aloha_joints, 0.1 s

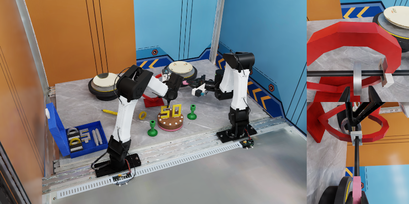R joints -5 106 21 83 -57 -88, 349 -192 118, 61 79 -3, 7 -2 100, 10. L joints -59 108 63 10 -44 -27, 347 -44 113, 89 -14 -43, -15 -99 0, 26. Camera -760 404 920, 75 -26 -60, -33 -94 0
[-1.038, 1.892, 1.100, 0.168, -0.768, -0.479, 0.27, -0.088, 1.842, 0.368, 1.443, -1.003, -1.545, 0.10]

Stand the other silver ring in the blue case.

[-1.032, 1.894, 1.107, 0.176, -0.765, -0.466, 0.27, -0.088, 1.842, 0.368, 1.443, -1.003, -1.545, 0.00]
